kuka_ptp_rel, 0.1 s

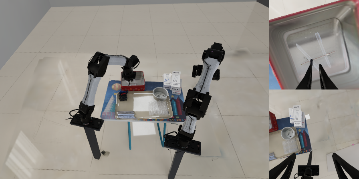R joints -13 76 97 -83 -5 -12, 275 -356 311, 49 -2 -87, 1 -100 2, 95. L joints -25 119 90 -44 -6 -28, 430 135 53, 31 -1 -95, 7 -100 4, 19. Camera -599 -182 953, 71 19 -68, 26 -96 0

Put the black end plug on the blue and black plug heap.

L: PTP_REL {A1 0.08, A2 -0.35, A3 -0.48, A4 0.39, A5 0.10, A6 0.21}
L: GRIP(20.0)
